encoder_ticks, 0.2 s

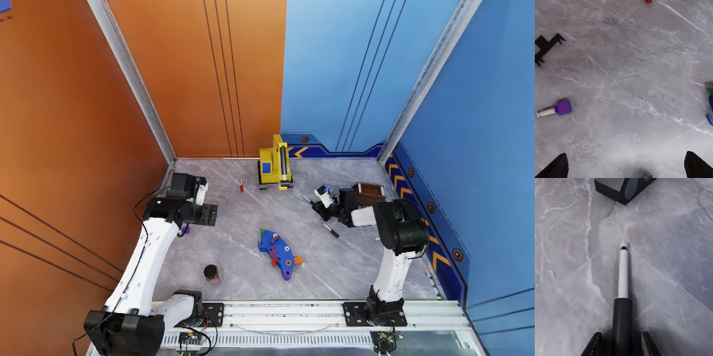R joints 7 114 49 23 -27 -22, 434 -175 13, 60 53 -59, 66 -75 0, 29. L joints -5 67 70 -64 2 3, 268 276 219, 47 -7 -88, -14 -99 0, 86. Camera -128 55 874, 65 0 -76, 0 -100 0
2130,3343,2601,2312,1736,1799,29,1988,2805,2840,1318,2069,2080,86

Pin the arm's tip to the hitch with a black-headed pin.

2140,3345,2614,2312,1755,1811,29,1988,2805,2840,1318,2069,2080,87
